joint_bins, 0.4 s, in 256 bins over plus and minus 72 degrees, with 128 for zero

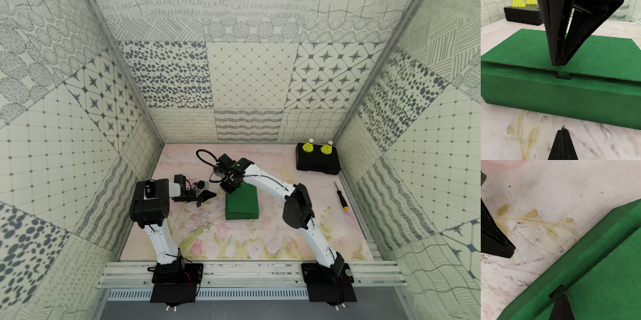R joints 50 137 131 -65 -1 1, 348 110 94, 18 26 -95, 76 -65 -3, 0. L joints 7 112 52 -19 76 79, 331 184 58, 16 -96 -25, -98 -17 2, 0. Camera -94 53 859, 63 0 -77, 0 -100 0

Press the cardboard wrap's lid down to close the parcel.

128 128 129 128 128 128 0 128 128 128 128 128 128 0
